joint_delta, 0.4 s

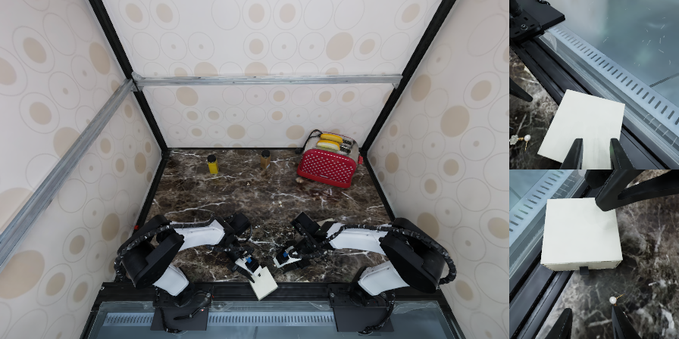R joints 46 84 31 -19 -42 -66, 91 -50 40, -33 63 -70, 89 46 0, 37. L joints -45 87 35 -36 55 89, 51 57 70, -57 -60 -56, -72 70 -1, 25. Camera -136 54 870, 64 0 -76, 0 -100 0

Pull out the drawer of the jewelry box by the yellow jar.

R508498507488480493499 L501508505479527513499
